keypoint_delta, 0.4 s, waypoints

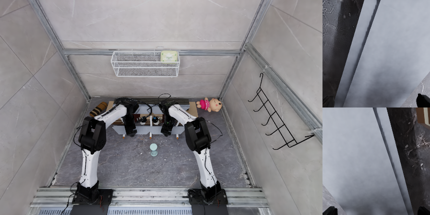R 55 844 518, 1 100 0, 34 0 94, 88. L -207 844 516, -2 100 -1, 35 0 -94, 89. Camera 888, 0 76 65, 100 0 0

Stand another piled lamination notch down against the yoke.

R500502501499499494501501503 L500500501500499494499501503
